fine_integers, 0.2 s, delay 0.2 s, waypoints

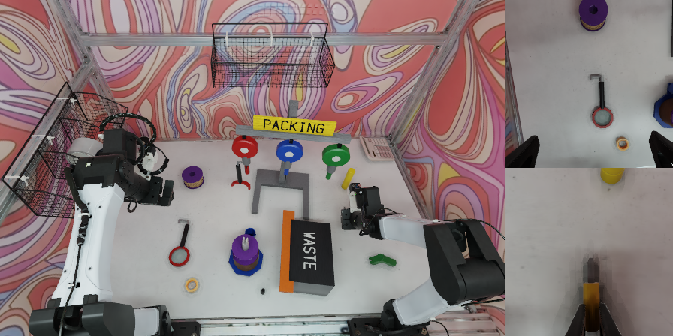R 346 -276 22, 55 0 -83, 0 -100 0, 13. L 287 317 266, 40 -4 -92, -10 -99 0, 96. Camera -114 67 872, 63 -1 -78, -2 -100 0
34552,-27629,2249,30045,-28,9067,1303,28743,31740,26577,30530,-1566,6366,9640

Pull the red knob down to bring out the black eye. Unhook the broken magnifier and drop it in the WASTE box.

33639,-27044,4034,30059,63,9069,3556,32815,26700,26733,27112,-4559,10867,4154
